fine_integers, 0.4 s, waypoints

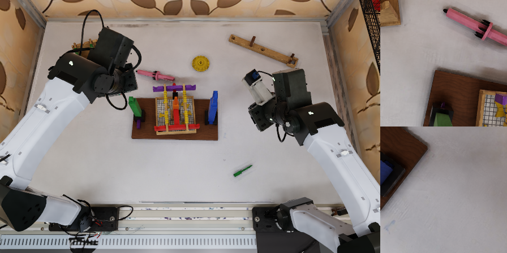R 302 -201 171, 46 26 -85, 57 -82 6, 21. L 358 169 223, 47 3 -88, 19 -98 7, 18. Camera 7 -18 856, 33 0 -94, 0 -100 0
30167,-20130,17126,-27799,-8968,-8207,2081,35819,16889,22332,30102,3098,7531,1840

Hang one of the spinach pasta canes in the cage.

30180,-20134,17137,-27804,-8967,-8215,2114,43820,28464,16829,28050,5148,10245,1839
